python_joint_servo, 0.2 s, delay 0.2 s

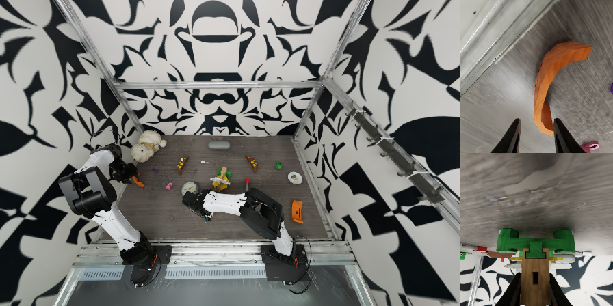R joints 66 117 81 -47 46 -100, 269 11 61, 68 -21 -70, 28 96 -1, 26. L joints 27 117 93 -64 0 -21, 347 479 66, -1 -1 -100, 75 -66 0, 34. Camera -54 -57 801, 63 -1 -78, -1 -100 1
right.servo_j([1.151, 2.050, 1.409, -0.821, 0.798, -1.743])
right.gripper.move(0.026)
left.servo_j([0.470, 2.042, 1.627, -1.112, 0.006, -0.361])
left.gripper.move(0.034)

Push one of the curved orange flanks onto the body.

right.gripper.move(0.000)
left.servo_j([0.471, 2.068, 1.587, -1.043, 0.012, -0.357])
